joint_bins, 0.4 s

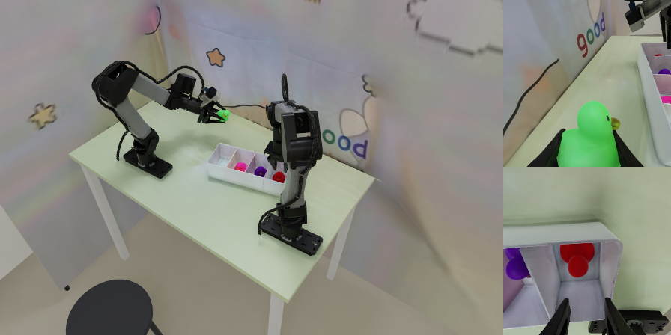R joints 40 84 57 -67 1 29, 175 -169 91, -3 -6 -100, 18 -98 5, 36. L joints -8 71 22 16 51 36, 271 141 132, 42 -84 -35, -91 -39 -15, 43. Camera -690 -594 1057, 60 38 -71, 53 -85 0

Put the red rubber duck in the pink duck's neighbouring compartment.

127 133 114 148 128 126 99 128 128 128 128 128 128 109
